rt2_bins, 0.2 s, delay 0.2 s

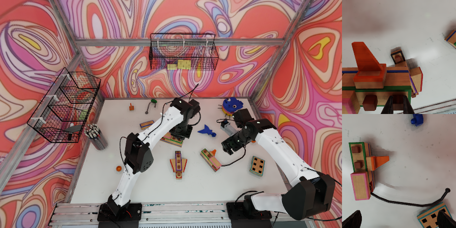R 264 -244 166, 21 6 -98, 51 -86 6, 91. L 305 14 165, 0 0 -100, -36 -93 0, 13. Camera -116 69 891, 63 -1 -78, -1 -100 0

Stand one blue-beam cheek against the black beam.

0 128 128 128 128 128 128 3 125 123 127 128 128 97 255
